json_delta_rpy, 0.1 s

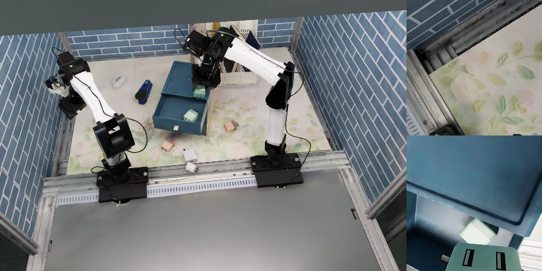R 181 -20 292, 14 25 -96, -4 -96 -26, 42. L 151 439 259, 15 38 -91, 85 -52 -8, 57. Camera -696 67 1150, 61 -7 -79, -11 -99 0

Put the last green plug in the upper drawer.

{"right": {"position": {"x": -2.6, "y": 20.6, "z": -5.3}, "rotation": {"roll": -0.9, "pitch": -1.5, "yaw": 3.0}, "grip": 0.31}}
